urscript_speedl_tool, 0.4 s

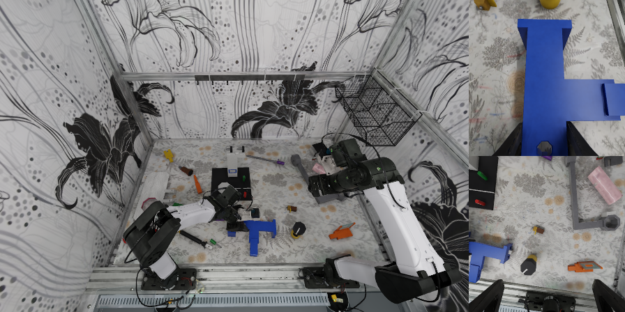R 311 606 364, -5 92 38, 99 0 15, 95. L 45 844 321, 61 79 -6, -9 -1 -100, 40. Camera 895, 0 77 64, 100 1 0

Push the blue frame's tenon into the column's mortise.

speedl(in_tool([0.009, -0.030, 0.018, 0.10, -0.09, 0.30]), a=5) # right
rq_move(0) # right
speedl(in_tool([0.040, 0.004, -0.038, 0.00, 0.00, 0.01]), a=5) # left
rq_move(255) # left
